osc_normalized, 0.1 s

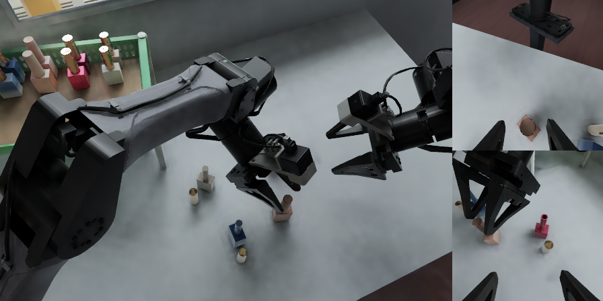R 313 -208 106, 5 79 -61, 100 -9 -3, 68. L 245 -114 85, -56 -59 -57, -72 70 -2, 46. Camera 24 13 627, 49 -5 -87, -6 -100 3

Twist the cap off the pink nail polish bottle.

[0.000, 0.000, 0.000, 0.000, 0.000, 0.000, -0.51, 0.002, 0.000, 0.003, 0.000, 0.000, 0.000, 0.01]
